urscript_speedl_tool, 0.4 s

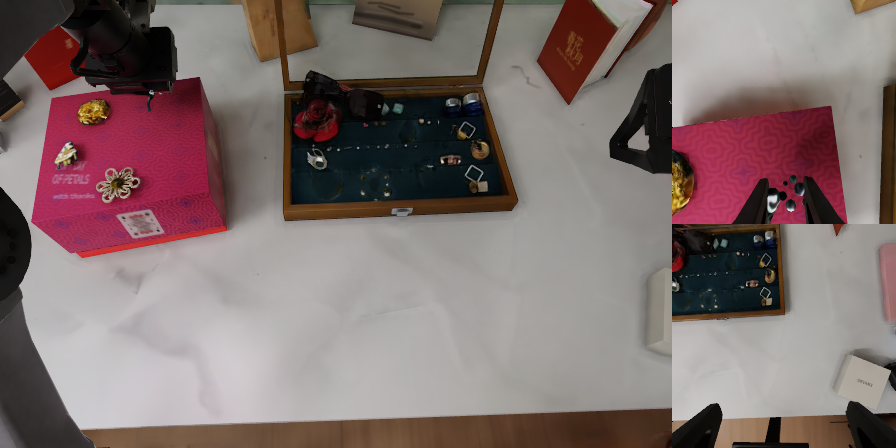R 271 254 217, 0 90 44, 100 0 0, 92. L -250 412 457, -3 91 42, 100 0 8, 26. Camera 559, 0 87 49, 100 0 0

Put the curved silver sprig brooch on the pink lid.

speedl(in_tool([0.000, 0.000, 0.000, 0.00, 0.00, 0.00]), a=5) # right
rq_move(0) # right
speedl(in_tool([-0.015, -0.003, 0.029, 0.00, -0.06, 0.01]), a=5) # left
rq_move(190) # left
